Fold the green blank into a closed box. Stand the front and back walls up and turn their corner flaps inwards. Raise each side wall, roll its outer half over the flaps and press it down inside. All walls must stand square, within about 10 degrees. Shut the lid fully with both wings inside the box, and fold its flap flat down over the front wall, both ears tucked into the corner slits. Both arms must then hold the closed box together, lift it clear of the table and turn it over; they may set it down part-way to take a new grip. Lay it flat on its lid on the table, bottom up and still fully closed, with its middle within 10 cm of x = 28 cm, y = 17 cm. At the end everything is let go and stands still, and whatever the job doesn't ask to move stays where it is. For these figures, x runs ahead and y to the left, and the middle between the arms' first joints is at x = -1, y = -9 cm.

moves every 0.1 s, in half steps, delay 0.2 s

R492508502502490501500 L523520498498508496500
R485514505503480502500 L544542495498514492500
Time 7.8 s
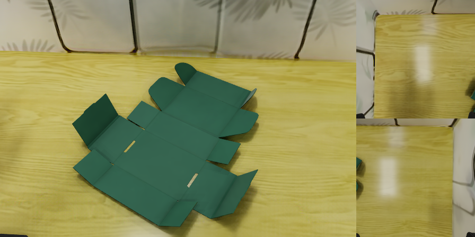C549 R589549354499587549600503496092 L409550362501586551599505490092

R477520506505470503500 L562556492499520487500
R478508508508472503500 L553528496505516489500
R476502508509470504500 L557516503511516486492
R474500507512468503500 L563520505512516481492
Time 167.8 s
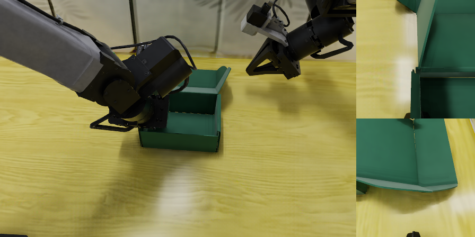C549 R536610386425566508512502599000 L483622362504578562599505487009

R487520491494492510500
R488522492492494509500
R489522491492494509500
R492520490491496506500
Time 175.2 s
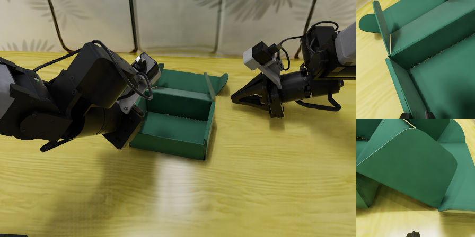C549 R528620375408538510512501599000 L480612355538564567566532432015

R474530493491498499500 L528462497534558496495
R474530495492498497500 L528464494533558497500
R473530494492500497500 L525464490531560496500
R474530495492500497500 L525466487530560498500
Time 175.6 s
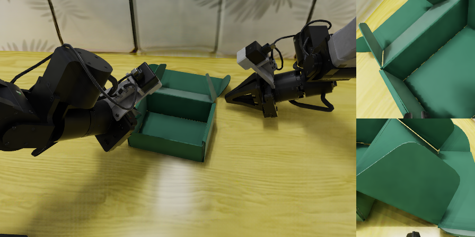C549 R525620375407537510511501599000 L481611355552558563546542422008

R474532495493500496500 L523466486532560499500
R476534497492500495500 L524468485532560499500
R476536497492500495500 L522468484532562499492
R476538497493502493500 L521470482532562499492
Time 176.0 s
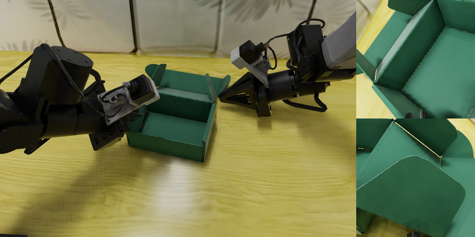C549 R522619375407536509510502600000 L483611353564555553524552418004

R484536499493502493500 L524472485533562497500
R489536498493502493500 L528474487533562497500
R495538497493502493500 L528480487533562497500
R495538497494502491500 L527478491533562497500
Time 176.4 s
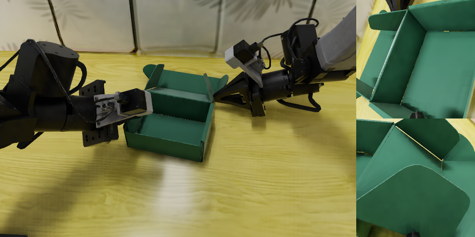C549 R520619375407535508510502600000 L483611352573553542504559420000

R495538497494502491500 L526482493532562499500
R495538497494502491500 L523484494529560500500
R495534497495502492500 L520490491521546497500
R497520498496502495500 L516494489512532496500
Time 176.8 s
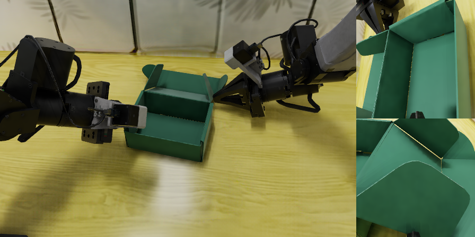C549 R520622374407537508510504599000 L486611352582550527480570432000

R499506502 L512498489506520494500
L510500492502514497500
L507502493498510496500
L504506493498508496500
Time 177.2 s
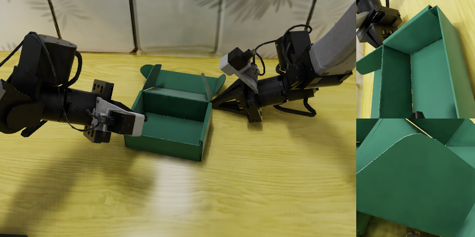C549 R519624374408539508511505599000 L487611351585548523475574438000

L504508493495506497500
L502508494495504497500
L500508493494504498500
L498508492493504500500
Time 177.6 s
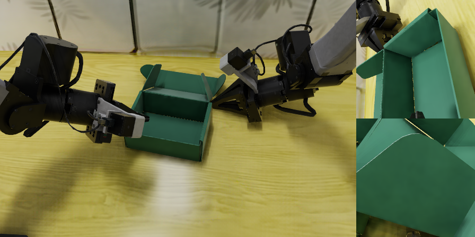C549 R519624374408539508511505599000 L488611351586547523475575439000

L498508492493502500500
L498508492493502500500
L498508492493502500500
L498508492493502500500
L498508492493502500500
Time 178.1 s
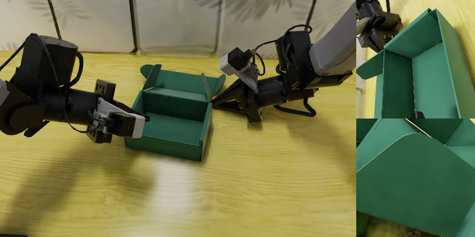C549 R519624374408539508511505599000 L488611351586546522475576439000

L498508492493502500500
L499506494494502501500
L499506494
L499506494
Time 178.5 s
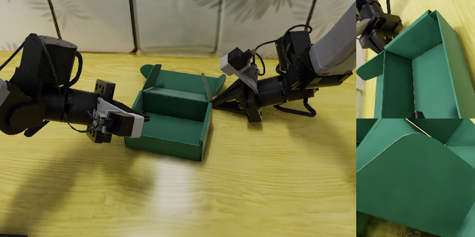C549 R519624374408539508511505599000 L488611351586546521475575439000

L499506494
L499506494
L499506494
L499504494
L499504494
L498506496
L498504496
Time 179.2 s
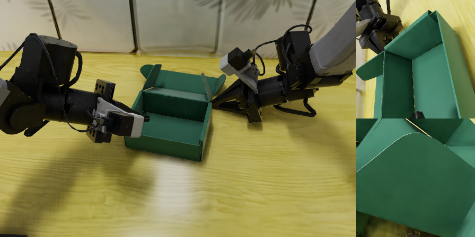C549 R519624374408539508511505599000 L488611351586546521475575439000

L498504496
R500498493502504501500 L499494497
R497498486502510501500 L500482500
R496496483502516501500 L484482499499506502500
R495494485501520498500 L469482499500514500500
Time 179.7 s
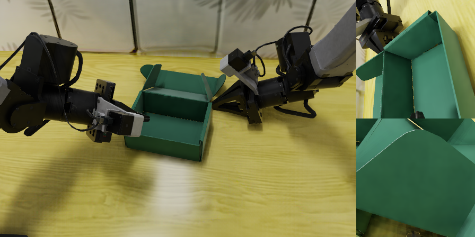C549 R519624372408537510513505599000 L488611351586547519474573437000

R493494488502520494500 L461482501504522498500
R495492497503520492500 L461482501507524497500
R497492505504520493500 L476480497511524498500
R495492511504516493500 L491482496515520495500
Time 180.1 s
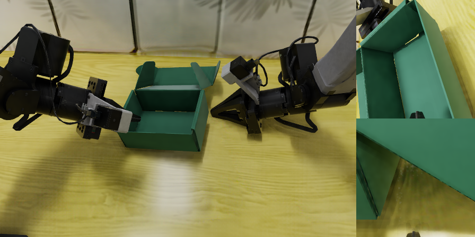C549 R519624368408536514518507598000 L482611351586549512470569435000

R492492516506512494500 L501486503518514495500
R491492518506510494500 L503488509519508493500
R490492515506508494500 L504490512518504495500
R487492516506506494500 L505492515516502494500
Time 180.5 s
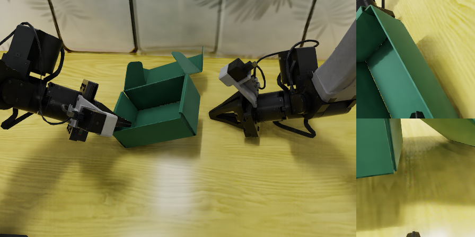C549 R517624367409537518522508597000 L480612348587549505465569436000

R486492515508506495500 L505496515518502495500
R483492515508506495500 L505500515517502496500
R487492516508506495500 L502500516516500498500
R494492517508506495500 L501500517517498499500
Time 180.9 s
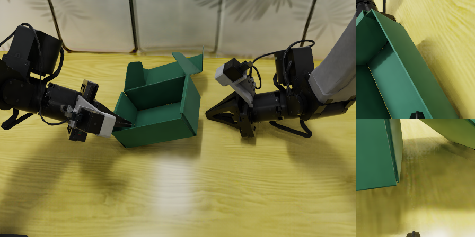C549 R515624367409538518522508597000 L481612348588547504466570437000

R498492518508506495500 L499502516516496501500
R498492518508506495500 L499502516516496501500
R498492518509506497500 L498502518516496501500
R498492518509506497500 L498502518513496501500
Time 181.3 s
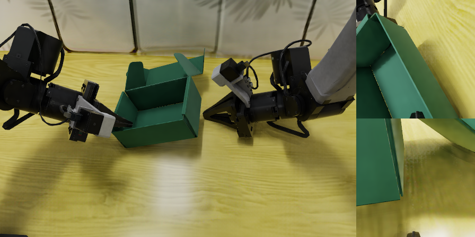C549 R515624367409538518522509597000 L481611348589546504466571438000

R499494516508504495500 L498502518513496501500
R500494512507504497500 L499502516512496503500
R501494510 L499502516512496503500
R500494507 L498502518512496503500
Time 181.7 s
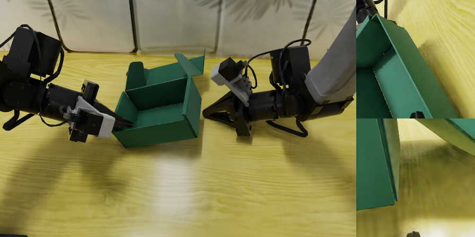C549 R515624368410539520524506597000 L481611348589545504466571438000

R500494504 L498502518512496503500
R501494503 L498502518512496503500
R500494500 L498502518512496503500
R498494499 L498502518512496503500
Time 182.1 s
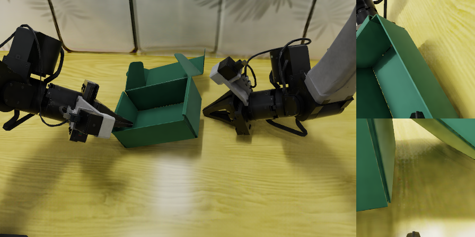C549 R515624369411540522526504596000 L481611348589545504466571438000

R498494499 L498502518512496503500
R499496497 L498502518512496503500
L498502518512496503500
L498502518512496503500
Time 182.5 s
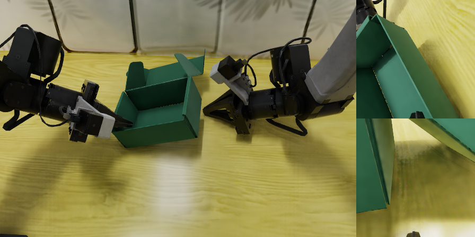C549 R515624369411540522526504596000 L481611348589545504466571439000

L498502518512496503500
L498502518512496503500
R513498501 L498504511506498502500
R529498507 L500506504500502500500
R541498507 L502504504
R546498510 L505504503
R535496508 L503504507
R517496504499494502500 L507504507
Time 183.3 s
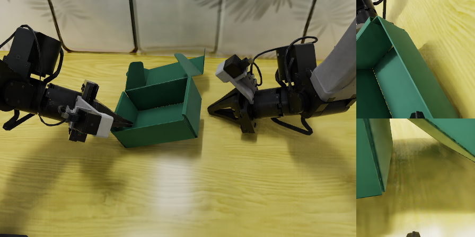C549 R520623370411539523527505596000 L481611348590544502467571438000

R506496502499494502500 L510502506
L516500505
R503498502 L518500505
R503498502 L519500507502496504500
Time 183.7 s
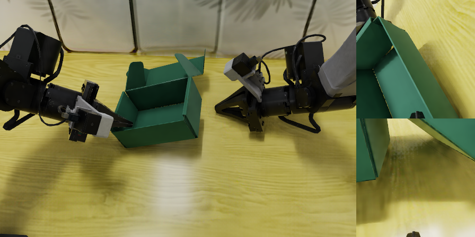C549 R521623370411539522526505597000 L481611347590544502466571439000

R505498503 L518502509502494504500
R505498503 L514502511504492505500
L513504513504492505500
L512504515504492505500
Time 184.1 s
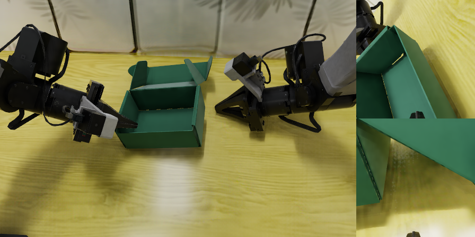C549 R522623371410539521525505597000 L484610346590543499466571438000

L511504516506492506500
L510506518506492506500
L507506519506490506500
L505506522506490506500
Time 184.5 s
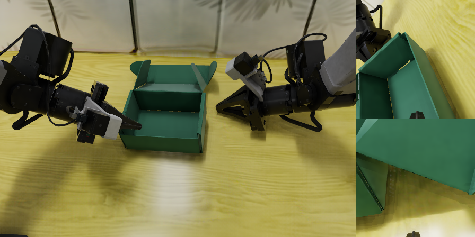C549 R522623371410539521524505597000 L486610345590543498465571438000

L505506522507490507500
L502506523507490507500
L502504523507490507500
L502504523507490507500
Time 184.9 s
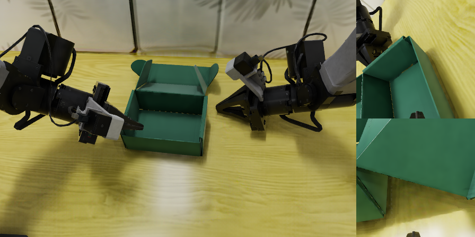C549 R522623371410539521524505597000 L486610345590543498465570438000

L502504523507490507500
L501504520507490504500
L499504516505492503500
L499502509503494502500
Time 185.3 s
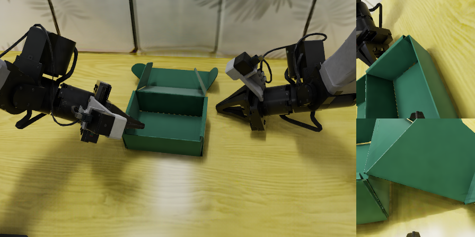C549 R522623371410539521524505597000 L487610346590545501465571439000

L497502508
L497502508
L495502508
L495502508
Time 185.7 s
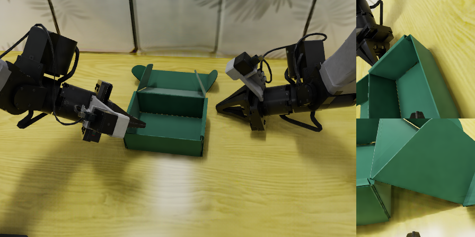C549 R522623371410539521524505597000 L487610347590545501466570438000

L496502507
L496502507
L496502507
L496502507
L496502507
R482502503500488500500 L496502507
R462502504500476500500 L496502507
R455504500500478500500 L496502507
R457522482492484497500 L496502507
R459536464485490497500 L496502507
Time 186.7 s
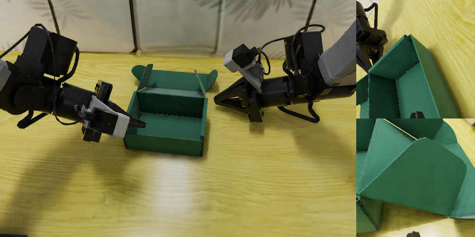C549 R518618376409537518519499598000 L487610347590545501466570437000

R462536471485492497500 L496502507
R474522495490498505500 L496502507
R481510514494502513500 L496502507
R490496527499504521500 L496502507
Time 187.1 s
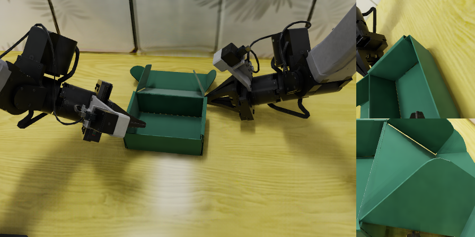C549 R514620373408537514516502599000 L487610347589545501466570437000

R492484531501502524500 L496502507
R494476532503502528500 L497502505
R496470536505502529500 L495502504
R498466525505504529500 L495502504
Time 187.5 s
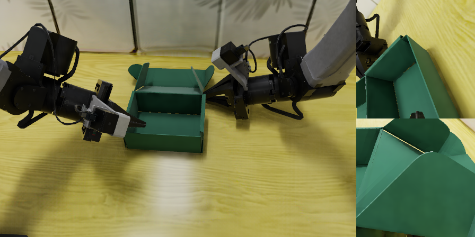C549 R513619377405528515517504598000 L487611347589545502466570438000

R497458515506504528500 L495502504
R496454507506504528500 L495502504
R497458498504504527500 L495502504
R498468484500506519500 L496502502
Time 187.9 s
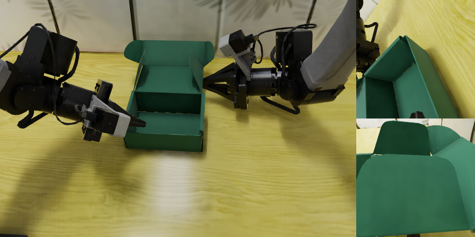C549 R513612382403514519519502598000 L487611347589545502466570438000

R498472477499506513500 L496502502
R497470475497508508500 L496502502
R495460478500508507500 L496502502
R495454478502510504500 L496502502
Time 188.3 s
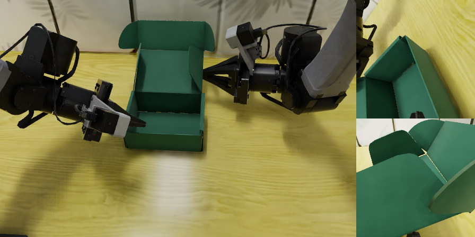C549 R514608380402507520521505598000 L487611347589545502466570438000

R494452477505510503500 L496502502
R488460474503510502500 L496502502
R488466471503508502500 L496502502
R487474465502510501500 L496502502
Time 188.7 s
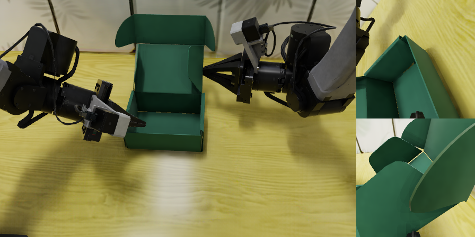C549 R514601376403505522522505597000 L487611347589545502466570438000

R489476462500512500500 L496502502
R490480475503512499500 L496502502
R493486488503510499500 L496502502
R497494501502510501500 L498496499500502500500
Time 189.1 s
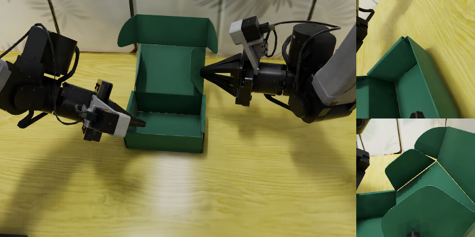C549 R512598370403505523523505597000 L487611347589545502466570438000

R500498500500510500500 L499492494498504499500
R498498499500508500500 L499484494
R499500497500508500500 L499476494
R498498496 L498468492
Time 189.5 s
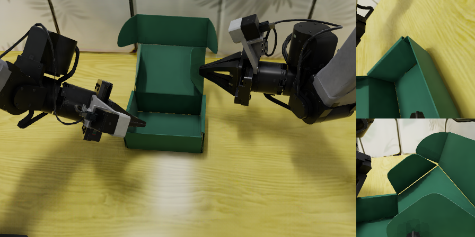C549 R512598371403505525525505597000 L487611347589545502466570438000

R498494499 L499460490
R499492502 L501458491500504496500
R499494502 L506454490504506493500
L511450490506508490500
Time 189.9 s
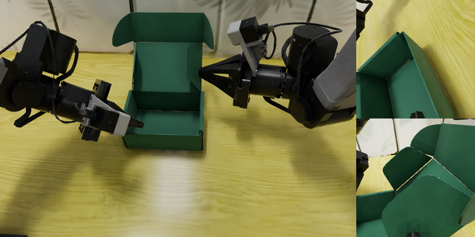C549 R512597370404505527528504596000 L485611346587549502464566434000

L514444490508508488500
L516440489509508487500
L518436490511508486500
L519436493513508484500
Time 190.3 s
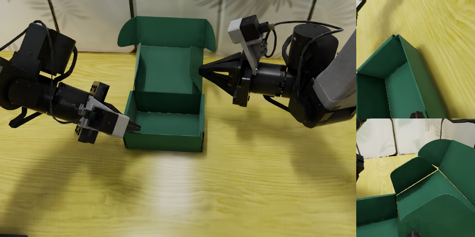C549 R512597371404505528528504596000 L485611344586552501463563432000

L518440497514510483500
L517444499514510483500
L518446502514510483500
L518444502515510481500
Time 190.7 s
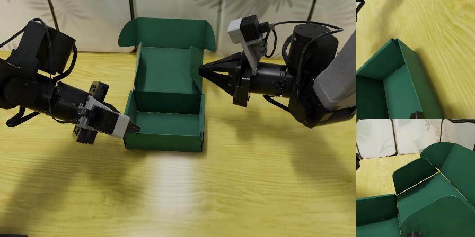C549 R512597371404505528528504596000 L485610343585553501463562431000

L519444503515510481500
L519448503514510483500
L518456502511510483500
L515466503509508487500
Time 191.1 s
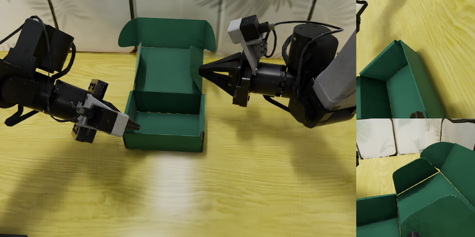C549 R512597371404505528528504596000 L485607343586550502464565433000

L511474505506506490500
L508482505507504493500
L504490505505502496500
L501498503
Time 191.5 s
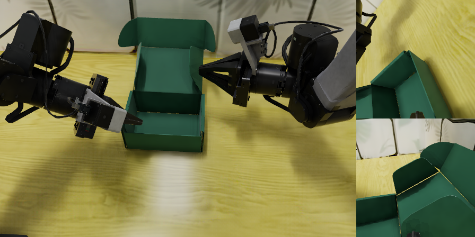C549 R512597371404505528528504596000 L487603343589546500465568436000

hold
hold
hold
R522502500493498500500 L497508505
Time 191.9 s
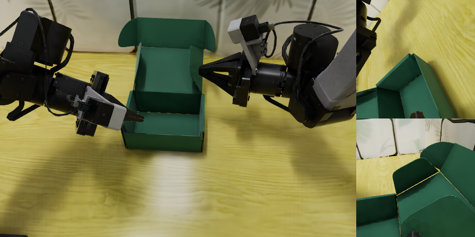C549 R513597371404505527528505596000 L487602343589545501465570437000

R542502501486498500500 L497512508502498501500
R548508510471496500500 L497518512
R549512517458492502500 L496524514502498504500
R537518519449488505500 L494532513
R533514523444486506500 L491534513500496504500
R524528522439486506500 L491534513500496504500
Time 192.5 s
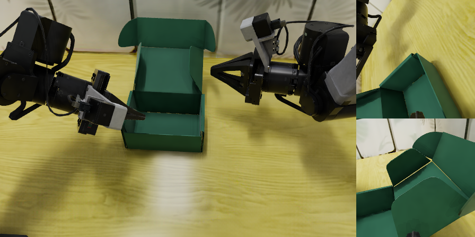C549 R520599374404509526527520594000 L488603344590544501465571439000

R514544519435486506500 L492538509500496504500
R508560517432486506500 L491544506497496505500
R507572514426486507500 L491548503497496505500
R511572516425488506500 L488546500494496506500
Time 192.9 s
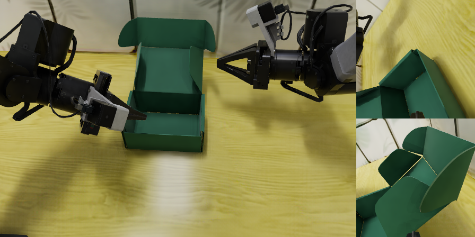C549 R521601380403512520523539589000 L488604346590544502466573441000

R511564516426488507500 L485544497494496506500
R495552511429490507500 L484544495493496507500
R479544503431490508500 L484546495491496506500
R458532495442490508500 L484546492490496508500
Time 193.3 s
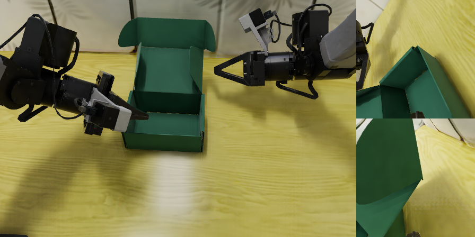C549 R521609385402516513520563575000 L489606347590543503467574442000

R442522494454492509500 L484542492490496508500
R428514490466492509500 L483538489490496508500
R428510501477494506500 L483538489490496508500
R456498510486498507500 L483538489490496508500
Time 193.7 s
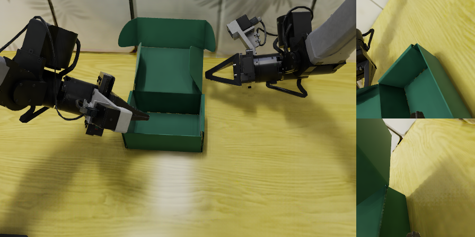C549 R511613384401516505516580557000 L489607348590543503467574442000

R480488516491502511500 L483538489490496508500
R497480515508500510500 L487532491491496506500
R501476506522494507500 L492522495495496504500
R505476496533488504500 L496510500
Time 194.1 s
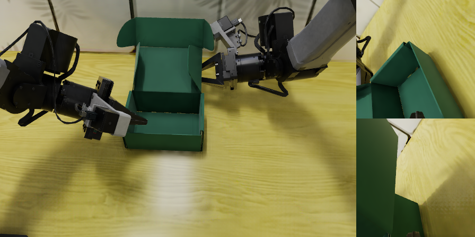C549 R507611385401513504513582555000 L487610346589545502465571439000

R505468492541486503500 L497508501
R504460483545482500500 L497508501
R503452481548480500500 L497508501
R501450479549480498500 L497506501
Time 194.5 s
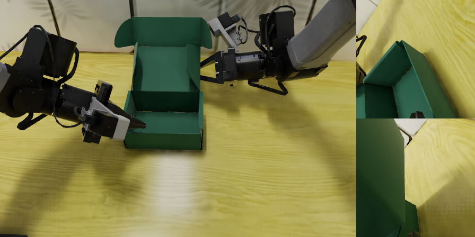C549 R507610384401513503512574567000 L487610346590545502466572440000

R500452478549478498500 L497506501
R499456476547478497500 L497506501
R497458475545478496500 L497506501
R497464472543478497500 L497506501
